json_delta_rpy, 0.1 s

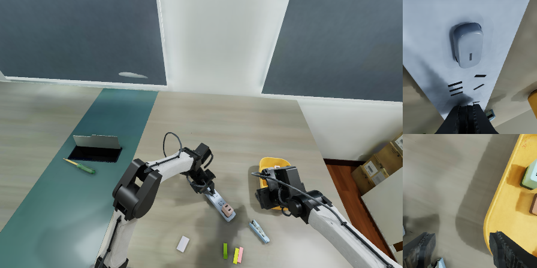R 290 -201 133, 51 20 -84, 36 -93 -1, 44. L 325 -5 42, -19 -54 -82, 61 -72 33, 0. Camera -80 39 838, 69 2 -73, 7 -100 3

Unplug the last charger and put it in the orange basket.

{"right": {"position": {"x": -8.5, "y": 11.6, "z": -0.6}, "rotation": {"roll": 0.1, "pitch": -0.5, "yaw": 2.4}, "grip": 0.55}, "left": {"rotation": {"roll": 0.0, "pitch": -0.2, "yaw": 0.0}}}
